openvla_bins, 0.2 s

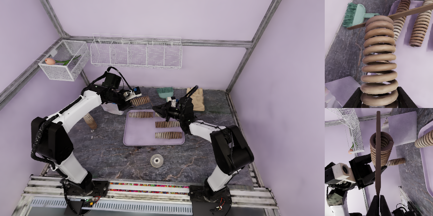R -43 1 772, -93 -21 31, 5 75 66, 5. L -177 -28 814, 43 19 88, 36 86 -36, 46. Camera 824, 1 -62 -79

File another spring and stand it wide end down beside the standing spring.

122 119 140 128 128 128 0 128 128 128 128 128 128 0
